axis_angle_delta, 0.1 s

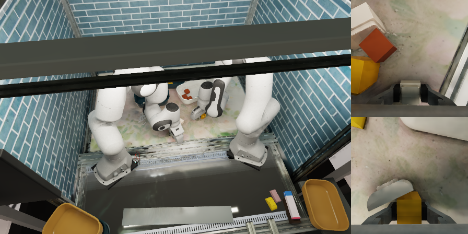R 273 -178 22, 0 0 -100, 55 -84 -1, 31. L 149 39 12, 0 1 -100, -92 -39 -1, 30. Camera -571 113 1191, 59 -8 -81, -13 -99 0

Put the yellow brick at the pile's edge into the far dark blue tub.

right position: -0.5 -0.5 1.5; rotation: 0.84 -0.45 -0.30 0.1; gripper: 2.4
left position: -0.3 0.7 1.5; rotation: 0.57 0.52 -0.63 0.1; gripper: 2.5
